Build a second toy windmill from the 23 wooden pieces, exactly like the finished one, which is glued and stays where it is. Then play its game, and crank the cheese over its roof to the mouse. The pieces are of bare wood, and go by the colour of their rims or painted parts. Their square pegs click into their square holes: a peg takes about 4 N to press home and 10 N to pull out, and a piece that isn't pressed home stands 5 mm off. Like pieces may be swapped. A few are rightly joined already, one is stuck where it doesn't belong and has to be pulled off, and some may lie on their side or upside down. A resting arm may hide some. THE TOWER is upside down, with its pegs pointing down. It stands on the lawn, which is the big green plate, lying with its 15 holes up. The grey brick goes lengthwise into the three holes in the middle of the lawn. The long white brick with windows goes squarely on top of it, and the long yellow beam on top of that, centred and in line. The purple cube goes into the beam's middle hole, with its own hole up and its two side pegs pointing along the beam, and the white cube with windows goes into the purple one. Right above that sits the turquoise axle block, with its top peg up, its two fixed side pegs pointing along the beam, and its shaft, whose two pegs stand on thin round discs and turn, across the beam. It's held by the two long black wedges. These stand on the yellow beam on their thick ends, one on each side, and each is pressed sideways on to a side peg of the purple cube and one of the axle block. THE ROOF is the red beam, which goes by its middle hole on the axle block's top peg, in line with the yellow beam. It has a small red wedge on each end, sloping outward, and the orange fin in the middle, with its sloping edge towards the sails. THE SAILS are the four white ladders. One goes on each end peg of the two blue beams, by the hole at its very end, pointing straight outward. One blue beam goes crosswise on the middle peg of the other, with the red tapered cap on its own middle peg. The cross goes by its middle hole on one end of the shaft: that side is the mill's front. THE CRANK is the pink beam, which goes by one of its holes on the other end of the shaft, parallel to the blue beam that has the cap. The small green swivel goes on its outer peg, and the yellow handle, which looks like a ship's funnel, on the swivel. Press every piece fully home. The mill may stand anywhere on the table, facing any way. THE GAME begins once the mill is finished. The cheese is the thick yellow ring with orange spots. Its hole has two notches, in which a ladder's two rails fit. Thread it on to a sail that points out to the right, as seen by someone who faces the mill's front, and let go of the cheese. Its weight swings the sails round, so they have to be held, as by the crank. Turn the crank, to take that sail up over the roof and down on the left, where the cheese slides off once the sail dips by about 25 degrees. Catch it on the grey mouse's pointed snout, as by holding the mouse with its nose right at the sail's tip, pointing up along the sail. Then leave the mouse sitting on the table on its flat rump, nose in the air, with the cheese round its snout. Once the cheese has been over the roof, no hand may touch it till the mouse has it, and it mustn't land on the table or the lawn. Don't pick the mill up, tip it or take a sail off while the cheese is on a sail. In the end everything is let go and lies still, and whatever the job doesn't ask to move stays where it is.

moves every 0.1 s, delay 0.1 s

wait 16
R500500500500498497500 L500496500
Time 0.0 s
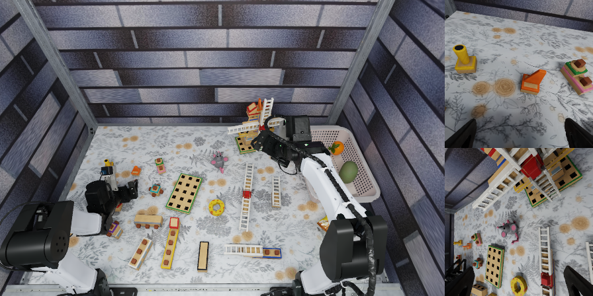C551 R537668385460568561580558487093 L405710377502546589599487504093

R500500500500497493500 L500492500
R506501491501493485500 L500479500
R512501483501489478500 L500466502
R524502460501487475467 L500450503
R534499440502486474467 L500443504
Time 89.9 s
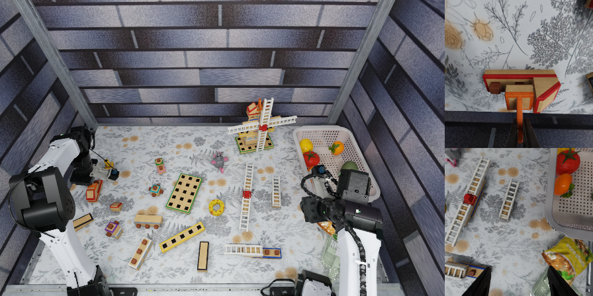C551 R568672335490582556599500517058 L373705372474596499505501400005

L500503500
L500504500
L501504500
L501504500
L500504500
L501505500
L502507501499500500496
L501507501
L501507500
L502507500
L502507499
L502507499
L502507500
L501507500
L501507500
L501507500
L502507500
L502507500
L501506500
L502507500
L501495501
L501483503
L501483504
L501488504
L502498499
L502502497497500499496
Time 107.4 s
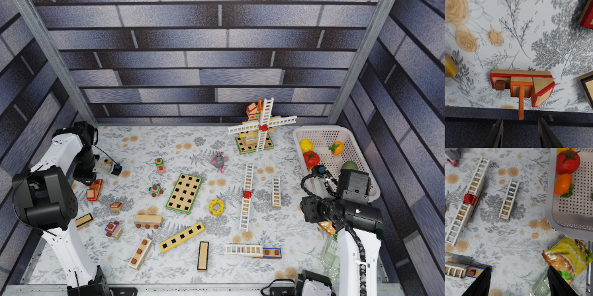C551 R568672335490582556599500517058 L379700372476597496518501402057

L538489470508443491509
L542492468509440491505
L543493469510438491500
L540494474510438491500
L536494478511439491500
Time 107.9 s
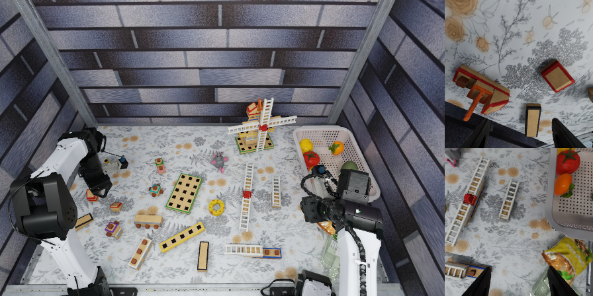C551 R568672335490582556599500517058 L393700360488599491575503434066

L528495487511445492500
L523497492510450493500
L516501500509462494500
L511506503508472496500
L507507505506483497500
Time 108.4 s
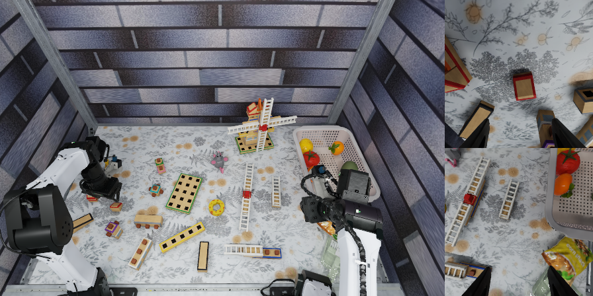C551 R568672335490582556599500517058 L400702354498600494599501483066

L504506506506490498500
L503500507506495499500
L503497506505497499500
L502495505504498499500
L502494504504498499500
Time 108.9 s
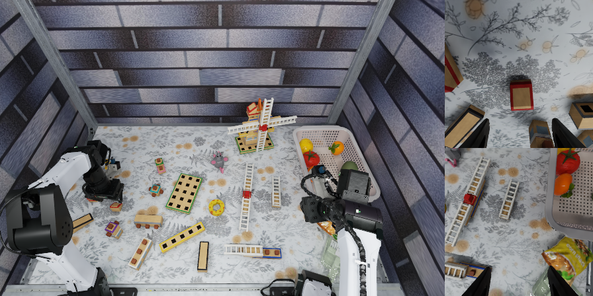C551 R568672335490582556599500517058 L400705354500600495600500491066

L502494504504499500500
L502494503503499500500
L502494503503499500500
L502494503503499500500
L502494503503499500500
L502494503503499500500
L502494502503499500500
L502494502503499500500
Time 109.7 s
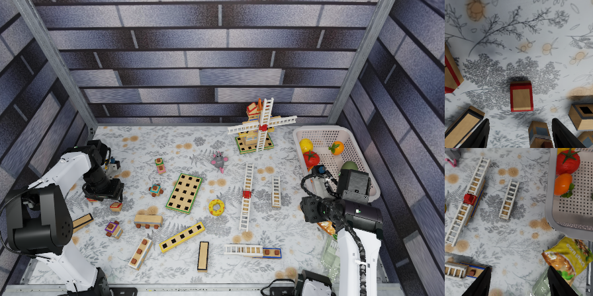C551 R568672335490582556599500517058 L400705355500600496600500491066

L502494502503499500500
L502494502503499500500
L502494502
L502505502503499500500
L502514502503498500500
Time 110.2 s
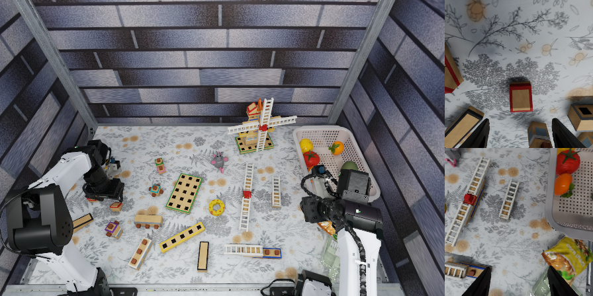C551 R568672335490582556599500517058 L401706355500600496600500492066

L502520502503497500500
L501513504503498500500
L501512507504498500500
L501512507504498500500
L501514505502498500500
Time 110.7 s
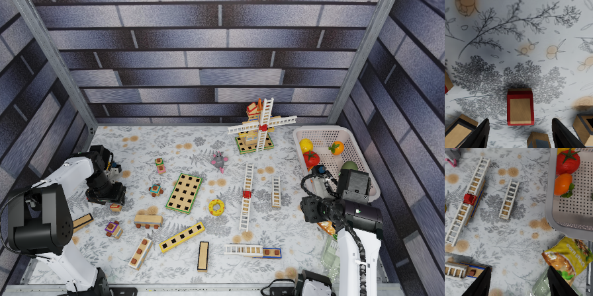C551 R568672335490582556599500517058 L401712355499600498600501494066

L501513504
L501512504
L502512503501498500500
L502513502
L502512502
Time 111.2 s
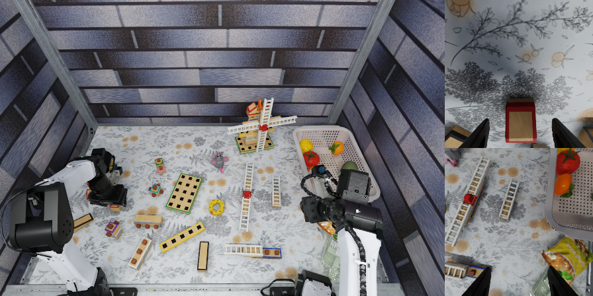C551 R568672335490582556599500517058 L401716355499600499600501495066

L501509502
L501506502
L501504502
L501503501
L501503500
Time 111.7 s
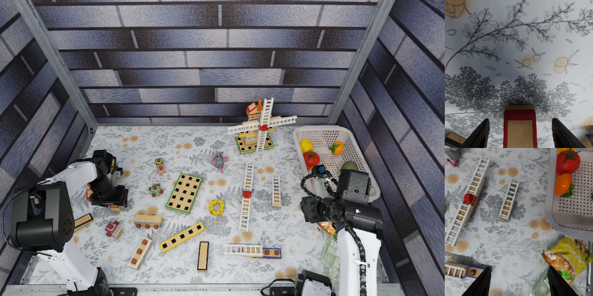C551 R568672335490582556599500517058 L401717355499600500600501496066

L501503500
L501503500
L501503500
L501503500
L501503500
L501503500
L501502500
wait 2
